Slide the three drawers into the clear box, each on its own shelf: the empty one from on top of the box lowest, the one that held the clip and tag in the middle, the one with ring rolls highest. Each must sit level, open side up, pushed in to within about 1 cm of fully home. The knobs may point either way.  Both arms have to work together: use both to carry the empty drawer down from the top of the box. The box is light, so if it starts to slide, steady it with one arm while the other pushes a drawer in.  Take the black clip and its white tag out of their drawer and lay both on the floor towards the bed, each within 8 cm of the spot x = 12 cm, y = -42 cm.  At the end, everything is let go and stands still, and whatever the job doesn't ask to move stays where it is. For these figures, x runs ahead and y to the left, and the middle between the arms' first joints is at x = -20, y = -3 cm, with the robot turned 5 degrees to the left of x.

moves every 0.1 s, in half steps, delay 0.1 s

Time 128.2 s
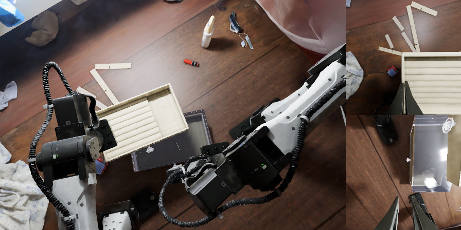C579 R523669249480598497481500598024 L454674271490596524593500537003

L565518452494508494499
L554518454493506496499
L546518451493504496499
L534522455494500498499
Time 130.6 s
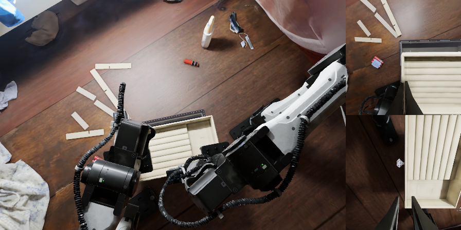C579 R523669249480598497481500598024 L477678259497597523598498519003

hold
R500512500
R499524502
R501534503
R501542503
R500534500498500499500
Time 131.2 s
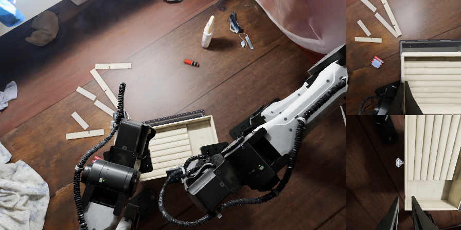C579 R524672249481598498481499598024 L477678259497597523598498519003

R498526499
R498524499
R499526502
R499524502
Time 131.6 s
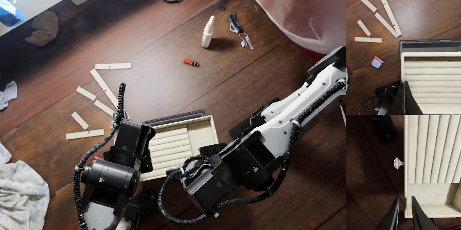C579 R524675249481598498481498598024 L477678259497597523598498519003

R500520500
R501518498
R503514499
R503510499
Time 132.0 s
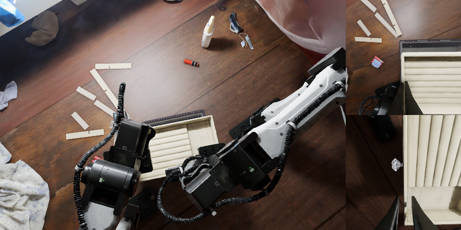C579 R523678249481598498482498598024 L477678259497597523598498519003

R503508499
R504508501
R503508502496498499476
R504504501496498499476
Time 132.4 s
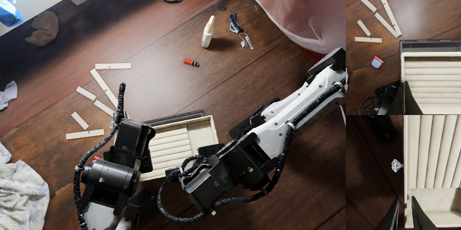C579 R523679249481598498482498598017 L477678259497597523598498519003

R503498499494498501491
hold
hold
hold
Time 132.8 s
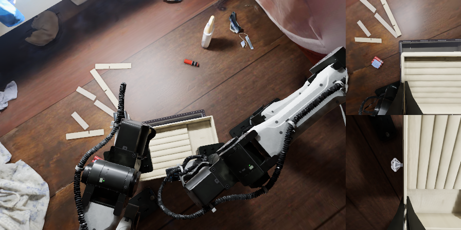C579 R524680249481598496482501598003 L477678259497597523598499519003

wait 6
L498500499500500500515
L498500499500500500515
L500500500500500500511
hold
